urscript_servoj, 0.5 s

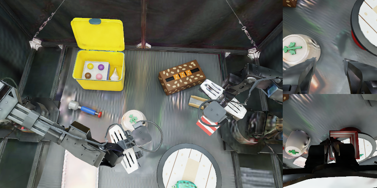R joints -17 -33 31 16 83 -67, 10 -239 236, -22 22 -95, -66 -75 -2, 1. L joints -22 13 2 28 59 -65, -104 -2 167, 26 -44 -86, -86 -51 0, 51. Camera -189 -24 871, 37 2 -93, 6 -100 0
servoj([-0.2933, -0.5805, 0.5348, 0.2777, 1.4439, -1.1626]) # right
rq_move(250) # right
servoj([-0.3820, 0.2233, 0.0372, 0.4946, 1.0250, -1.1301]) # left
rq_move(64) # left

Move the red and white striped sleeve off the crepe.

servoj([-0.4542, -0.5325, 0.6625, 0.4436, 1.3774, -1.5217]) # right
rq_move(255) # right
servoj([-0.4214, 0.3554, -0.1503, 0.4979, 0.9716, -0.9826]) # left
rq_move(60) # left
